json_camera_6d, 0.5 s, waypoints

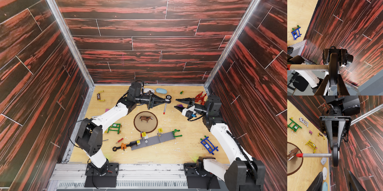R 201 49 723, -92 -24 31, 12 -93 -36, 44. L 113 34 734, 99 9 12, 13 -93 -34, 11. Camera 911, 0 -62 -78
{"right": {"position": [0.201, 0.049, 0.723], "rotation": [-0.378, 0.291, -0.879, 0.122, -0.925, -0.359], "gripper": 0.044}, "left": {"position": [0.113, 0.034, 0.734], "rotation": [-0.082, -0.355, 0.931, 0.127, -0.930, -0.344], "gripper": 0.011}}

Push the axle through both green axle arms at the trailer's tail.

{"right": {"position": [0.169, 0.041, 0.734], "rotation": [-0.386, 0.269, -0.882, 0.129, -0.932, -0.340], "gripper": 0.044}, "left": {"position": [0.113, 0.033, 0.733], "rotation": [-0.081, -0.360, 0.930, 0.126, -0.929, -0.349], "gripper": 0.000}}
